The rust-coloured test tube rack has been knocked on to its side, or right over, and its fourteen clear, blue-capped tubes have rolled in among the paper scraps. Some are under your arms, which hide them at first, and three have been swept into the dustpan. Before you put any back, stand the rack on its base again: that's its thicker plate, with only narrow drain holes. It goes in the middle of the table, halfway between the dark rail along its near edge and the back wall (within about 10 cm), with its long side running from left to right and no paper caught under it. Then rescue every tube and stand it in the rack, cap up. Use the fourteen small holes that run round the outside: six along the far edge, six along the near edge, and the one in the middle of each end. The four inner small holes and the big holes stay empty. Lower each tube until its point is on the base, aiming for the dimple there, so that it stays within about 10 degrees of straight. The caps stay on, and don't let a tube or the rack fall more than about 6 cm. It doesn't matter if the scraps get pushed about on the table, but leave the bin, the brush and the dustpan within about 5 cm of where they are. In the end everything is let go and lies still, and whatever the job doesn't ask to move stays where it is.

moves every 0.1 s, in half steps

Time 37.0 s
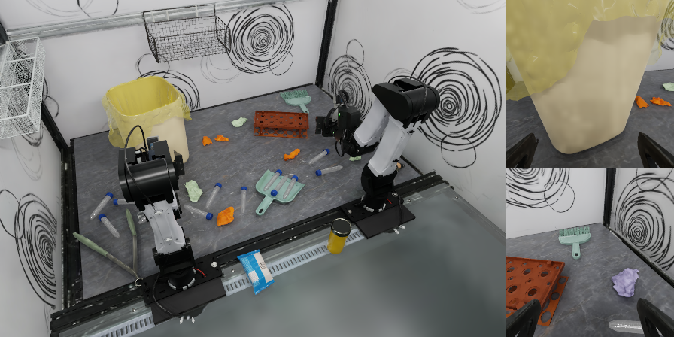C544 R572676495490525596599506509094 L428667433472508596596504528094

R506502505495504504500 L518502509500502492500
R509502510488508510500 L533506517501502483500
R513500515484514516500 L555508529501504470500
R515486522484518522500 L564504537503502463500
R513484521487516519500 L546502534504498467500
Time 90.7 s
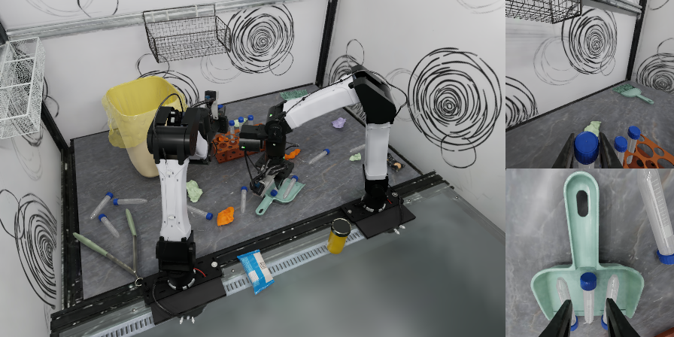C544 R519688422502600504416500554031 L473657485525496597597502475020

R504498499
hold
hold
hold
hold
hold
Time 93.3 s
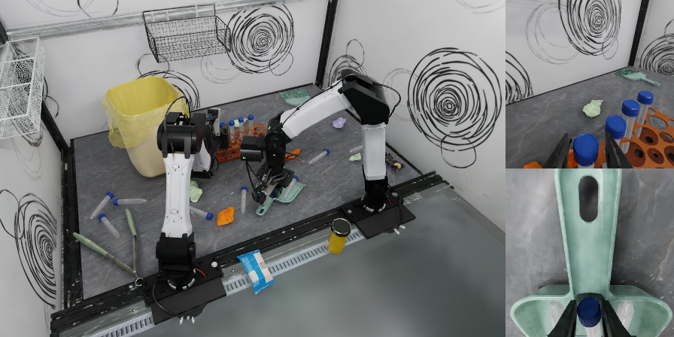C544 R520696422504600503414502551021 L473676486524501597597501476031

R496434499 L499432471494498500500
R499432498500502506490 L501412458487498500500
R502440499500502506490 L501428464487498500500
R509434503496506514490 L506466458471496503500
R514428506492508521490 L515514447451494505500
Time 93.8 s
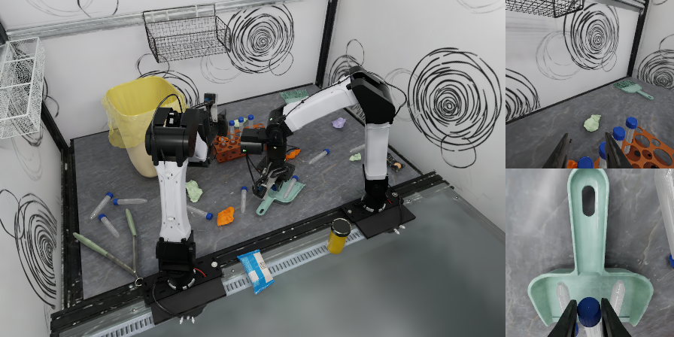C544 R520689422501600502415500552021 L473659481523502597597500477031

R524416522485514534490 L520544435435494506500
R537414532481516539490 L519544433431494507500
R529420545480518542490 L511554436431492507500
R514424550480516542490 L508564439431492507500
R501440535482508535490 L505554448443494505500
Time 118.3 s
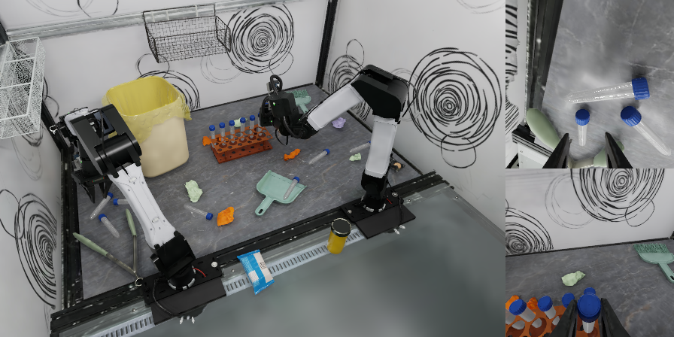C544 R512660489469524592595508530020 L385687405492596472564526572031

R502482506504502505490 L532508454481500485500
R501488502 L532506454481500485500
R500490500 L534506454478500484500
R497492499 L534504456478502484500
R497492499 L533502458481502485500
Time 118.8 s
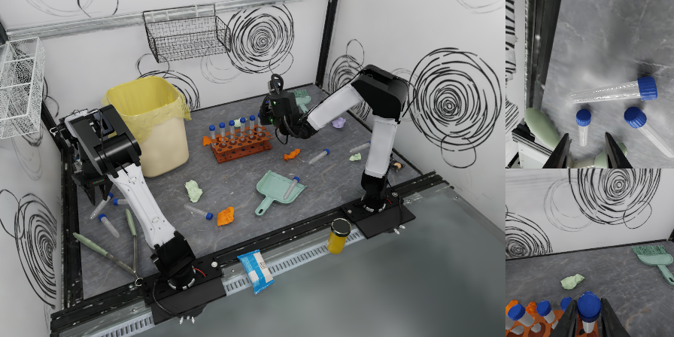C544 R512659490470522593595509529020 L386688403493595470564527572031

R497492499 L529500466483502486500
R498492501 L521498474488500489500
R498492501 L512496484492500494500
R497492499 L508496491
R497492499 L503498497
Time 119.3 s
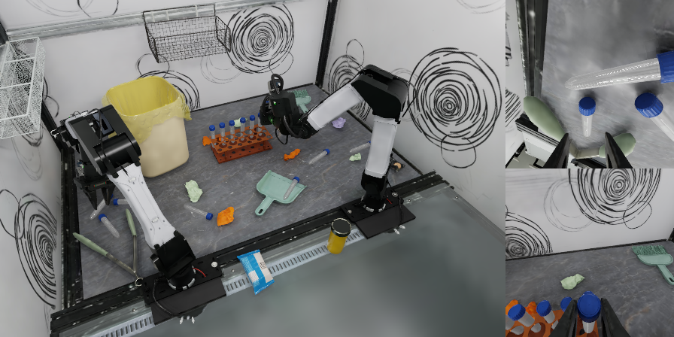C544 R512659490470522593595509529020 L389688399498593464566529570031

R498492501
R500494500
hold
hold
hold
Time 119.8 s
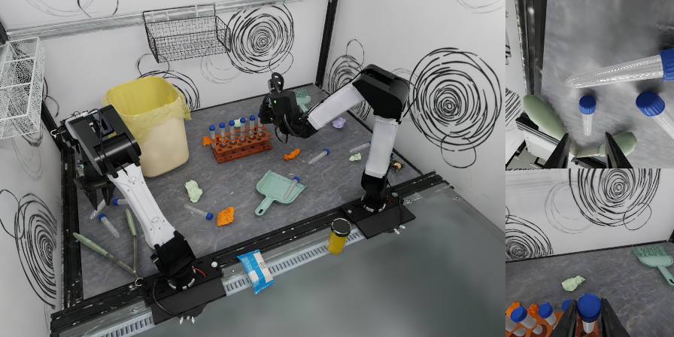C544 R512658490469522593595510529020 L389688398498593463566529569031

hold
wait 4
R498518501499500496490 L501512496
R496534499496500493490 L501524489
R494546500495500491490 L500538485
R494556502493500490490 L494542487
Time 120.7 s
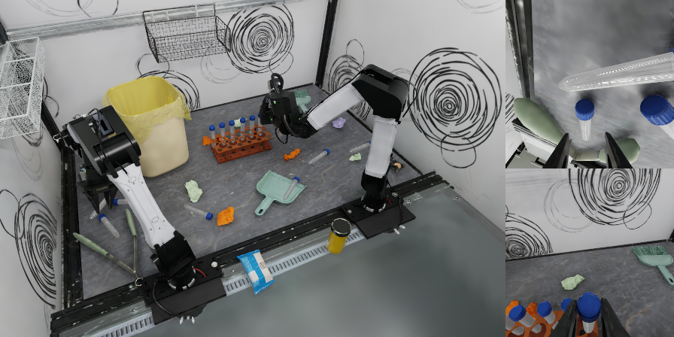C544 R512659490470523593595508529020 L390692397499593462566529569031

R495562504492502488490 L485536492
R495560504495502489490 L484534495
R495564504495502489490 L488530495
R493568504495502491490 L490526495
R493568504495502491490 L492518496
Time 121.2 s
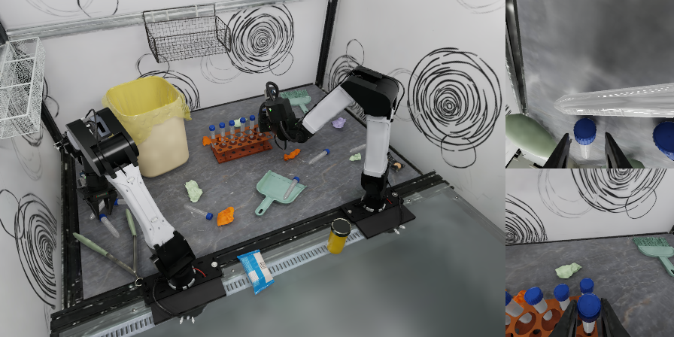C544 R511669490472529591596503529020 L388697396498593463566529570031

R493566504496502493490 L494512495
R495556504 L496508495
R495548504499502496490 L498506494
R496534501 L500506494
R498524501 L500506494
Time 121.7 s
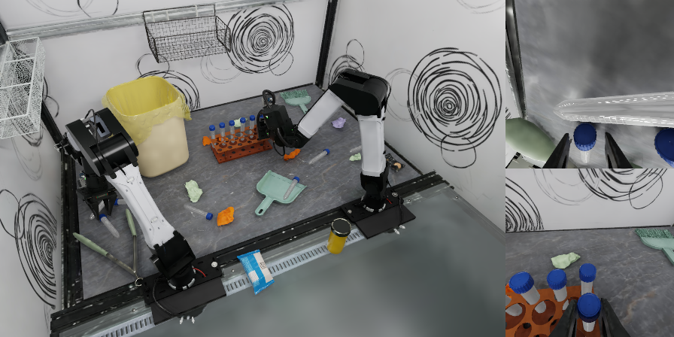C544 R511676491473532591596500529020 L388698396498593464566529570031

R498518501500502500514 L498504494500500500477
R500518500500502500511 L497502499502500499477
R500520500500502500508 L501496502502500499488
R500518500 L501492504502500499488
R502488493 L504474507502500499488
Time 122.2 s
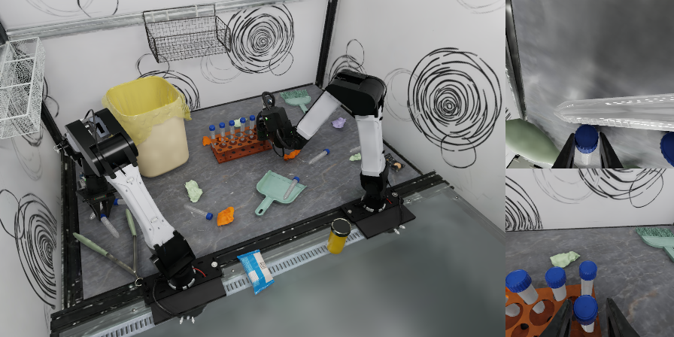C544 R510678491473531591596500528031 L388698395498593463566529569020

R505456488 L508456512
R507426475494502502500 L514422519509502503490
R513398467490502503500 L520394525517504507490
R520412458476508505500 L527378527531508511490
R532452448463512501500 L532374530543512516490
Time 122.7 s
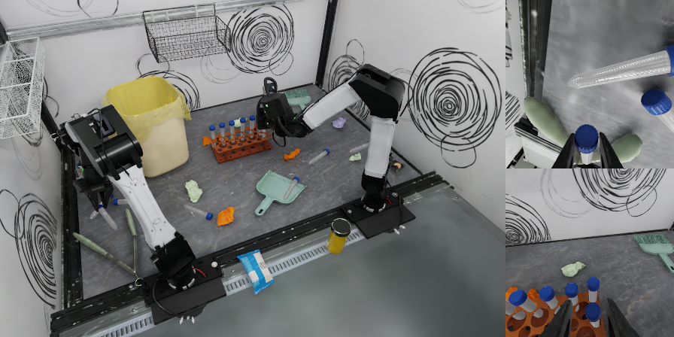C544 R510662487472533590596507527031 L389686397493595470566526570020

R545504442450514495500 L536390527549516516490
R554534437445514490500 L541412523550518514490
R559544435442516489500 L537424532552520513490
R556538432441514493500 L534426542555522514490
R555530428441514498500 L534422548558522518490
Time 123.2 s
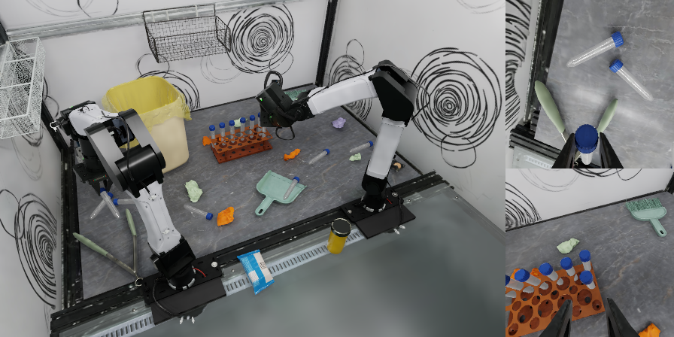C544 R515663478480557580598513515031 L396670398483598498571514569020

R556528424441514498500 L535418552560520519490
R555526422441516499500 L541414558561520521490
R553528423442514497500 L543410564561520521490
R547522435455510497500 L532428557547516517490
R545518438457510497500 L534430561545514515490
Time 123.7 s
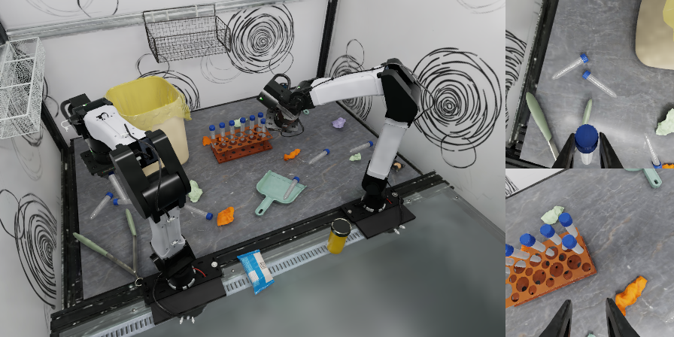C544 R520667468485577562598518501031 L404657403474593527576503565020

R544514438458510499500 L541432563545512515490
R539508444460510498500 L544432562544512514490
R542506445461510497500 L551428568547510515490
R542506445461510497500 L550428574547506515490
R543506443460512498500 L559434580547506515490
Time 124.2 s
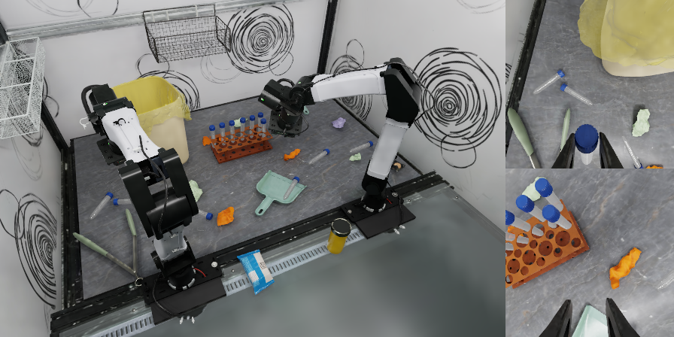C544 R523669461487587547598519492031 L416650411471585545582497557020

R540502452468508497500 L539442565540502513490
R540502454468510497500 L537442564540498513490
R541502451466510498500 L540444569540496513490
R542502447463510497500 L554442578542498514490
R538500453468508497500 L539444565540498513490
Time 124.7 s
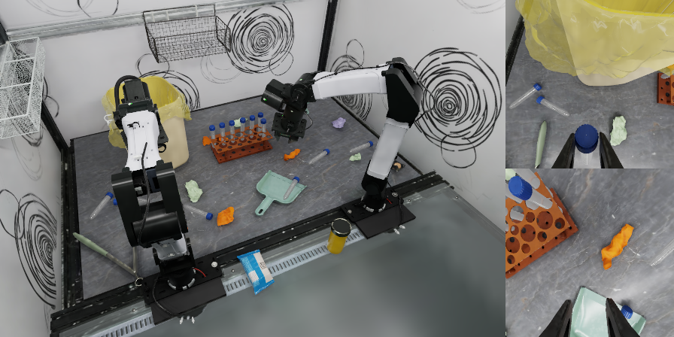C544 R526671456489593534597518483031 L428647421470577556585496552020

R537498451468508497500 L537442564542494512490
R539500450465510496500 L542442567542492512490
R542500445461510497500 L557442576543496512490
R540498452467508496500 L543444564540494508490
R539500450467508496500 L537450564540492506490
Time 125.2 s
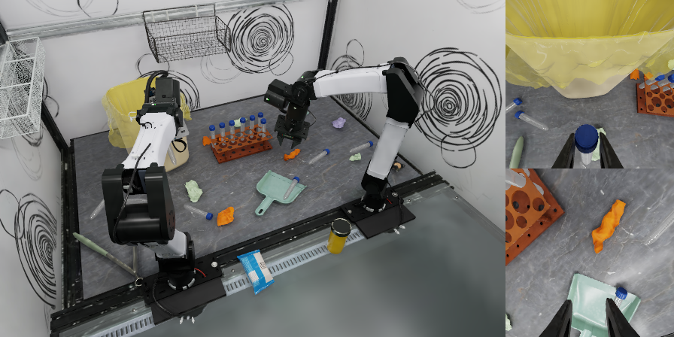C544 R528672451489597520596516476031 L438645430466568565586496550020

R540500446465510496500 L544454568540492508490
R541502443461512497500 L559454576542494508490
R539500450467508496500 L549456564537494505490
R540504448465508494500 L544452566539492505490
R541508443462508493500 L547452569544492505490
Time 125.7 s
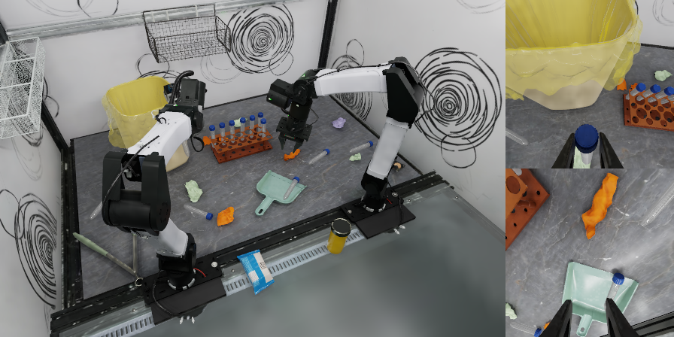C544 R529672447487599508594514468031 L448645439461559571587497550020

R544512440458510494500 L560454578546494507490
R543512445464508492500 L551456562540494502490
R543520445462508491500 L544454566542492501490
R543524445459510490500 L544454572545492503490
R545530444457510488500 L551458585547494504490
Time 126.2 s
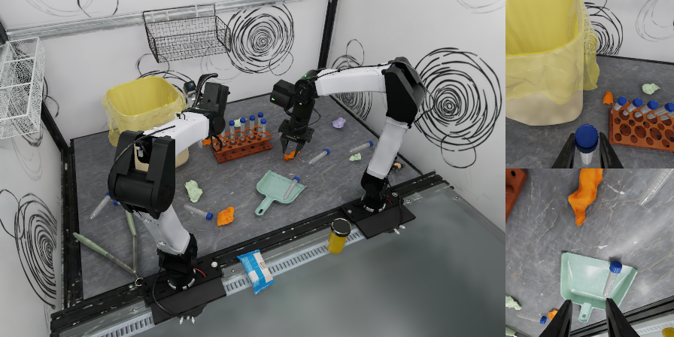C544 R531674444484599495591512461031 L458647451457547577587497550020

R542526447461508489500 L547456569542496501490
R539536450465506488500 L537458570544496501490
R536540453467504487500 L532460576549494503490
R533546458469504489500 L535470585550496505490
R530538463474504489500 L531470566541498504490
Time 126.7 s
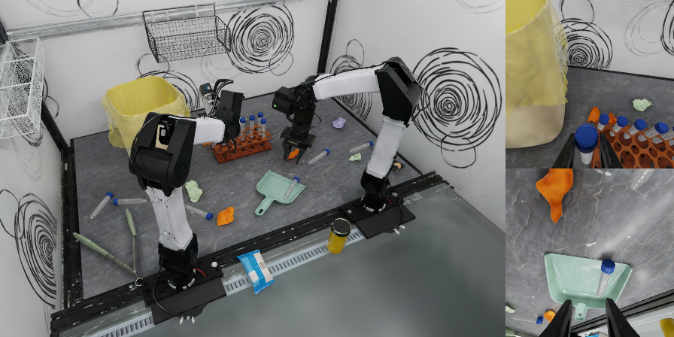C544 R533680441486598485590506457031 L464652463453534582586496551020

R527536466479502492500 L523472547539498503490
R525536467481502491500 L516468533538498501490
R527540466482502491500 L517478528535498499490
R528538468482502491500 L518486524529500499490
R526526469482500491500 L517480522525502499490
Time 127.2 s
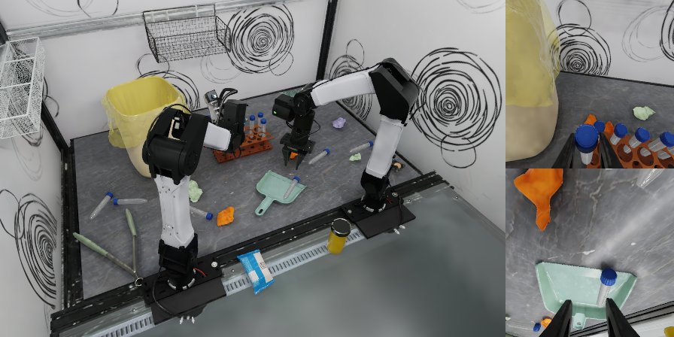C544 R533685440485598483590506457031 L465658468450525583585495552020

R527516471482500491500 L516472518522502497490
R528510468482500491500 L515472514518502497490
R530508468484500490500 L516478512515502495490
R530508468484500488500 L516484512511502496490
R532508467482500489500 L516486512511504496490
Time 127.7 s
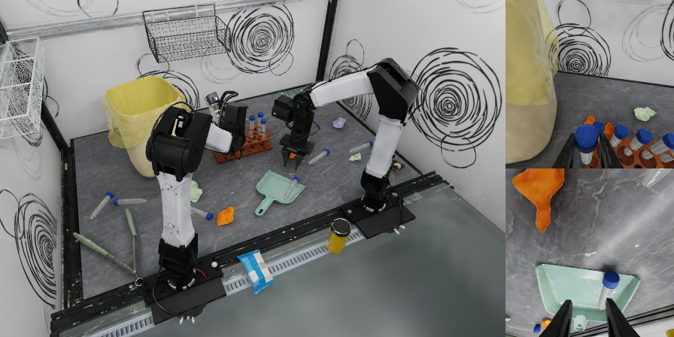C544 R532686440485597483590506457031 L465660469450524583585496553020

R530506470484500490500 L516482512511504496490
R528506475486500490500 L516474510513504496490
R520502483491500492500 L516472510515504495490
R510500491494500495500 L516470510515504495490
R505500496 L516472510515504495490
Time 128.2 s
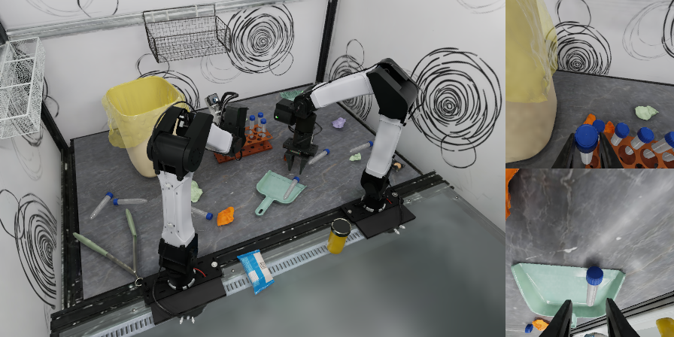C544 R536687437489597476590499456031 L465660469450524583585496553020

L516472510513504496490
L515476508511504496490
L511480507510502497490
L506484506508502498490
L503490503
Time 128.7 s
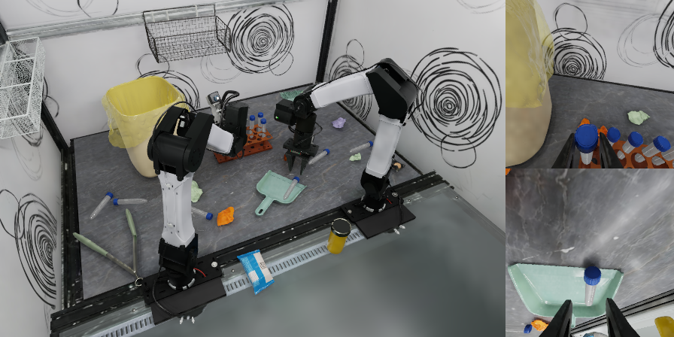C544 R536687436490596476590498456031 L467658470451520585586492551020

L503494501
hold
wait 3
R496510501503504501500 L501516502496500501490
R496520499503510501500 L501532504492500502490
R496534499503510501500 L501540504490500503490
